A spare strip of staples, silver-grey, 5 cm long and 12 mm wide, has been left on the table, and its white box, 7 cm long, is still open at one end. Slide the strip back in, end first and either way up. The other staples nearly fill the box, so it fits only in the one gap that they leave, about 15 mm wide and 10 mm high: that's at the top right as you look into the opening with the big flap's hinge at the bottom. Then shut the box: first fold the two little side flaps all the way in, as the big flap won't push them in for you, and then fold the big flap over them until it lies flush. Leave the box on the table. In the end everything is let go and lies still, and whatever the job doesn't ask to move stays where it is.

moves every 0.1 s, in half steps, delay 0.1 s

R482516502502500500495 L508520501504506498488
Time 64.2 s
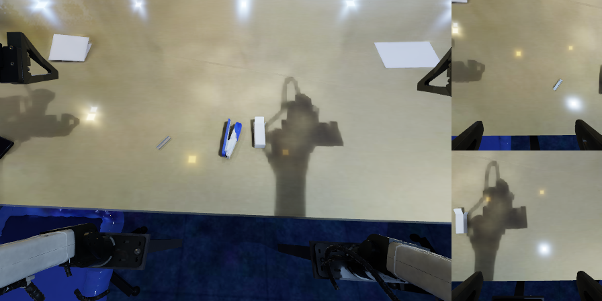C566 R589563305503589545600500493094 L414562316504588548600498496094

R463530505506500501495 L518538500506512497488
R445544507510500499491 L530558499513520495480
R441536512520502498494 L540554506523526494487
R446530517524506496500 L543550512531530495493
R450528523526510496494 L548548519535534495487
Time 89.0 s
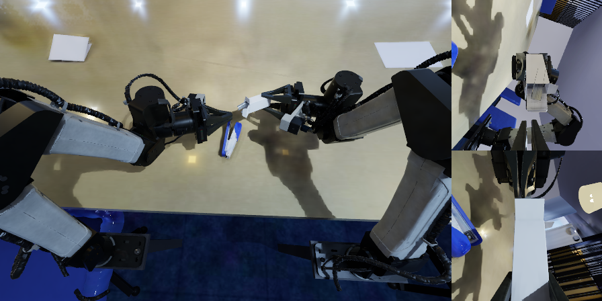C566 R522609335401500516505406534031 L503606322596513526503406535005

L493474527510470503500
L487472527508482499500
L490470517506488499500
L493468511506494497500
L493468507506496497500
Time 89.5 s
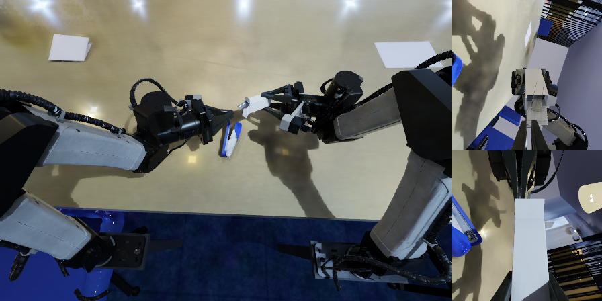C566 R522609335401500516505406534031 L504607325590517540502406534005

L495468506507498495500
L498476504506498497500
L500488502
L500494502
hold
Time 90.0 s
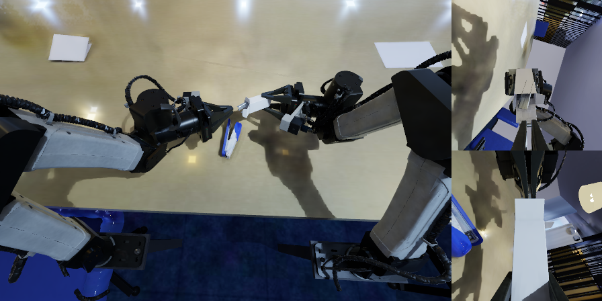C566 R522609335401501516505406534031 L503603325590514542500405532005

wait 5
R494498497 L502502498500502500500
R490498495500498500490 L502506498
R487498493500496500490 L504510498498502502500
R483498492 L504512498
R486498495 L504512498
R486498495 L502512498
R488496497 L502512500
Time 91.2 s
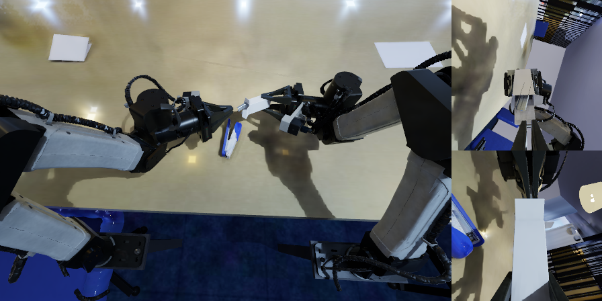C566 R522609334401501516505406535031 L503603325590514542501405531005

R490496497 L502512500
R490498497 L502512500
R492496497 L502512500
R494496499 L502512500
L502512500
L502508500
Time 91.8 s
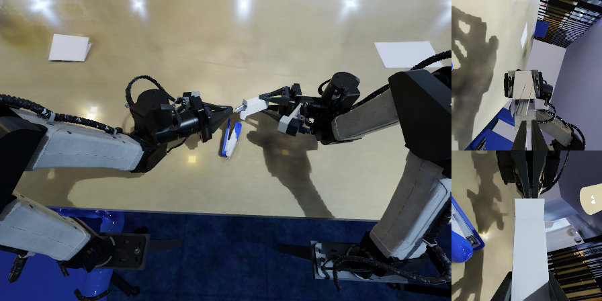C566 R520609334401501514504406535031 L503604325590515542501405532005

hold
hold
hold
hold
hold
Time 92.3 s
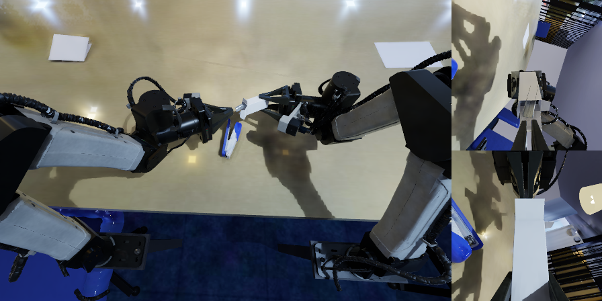C566 R520609334401501515505406535031 L503605325589516542502406533005

hold
L500496500
L500496500
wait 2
R496502498500496500490 L502496500
R490502495 L502494498
R487502493500494500490 L502492498
R483502490500494500490 L502490498
R483502490500494500490 L504488496502502498500
R483502490500494500490 L505488494
R483500488500492500490 L507488495
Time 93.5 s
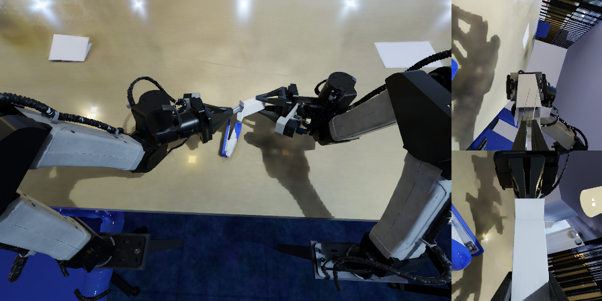C566 R518609333401501513504406535031 L503605325589516542502406533005

R477500486500492500490 L507488493
R475500484500490500490 L509488491
R475500484502490500490 L509490491
R479498484502490500490 L509492489500504498500
R487498489502492500490 L509494491
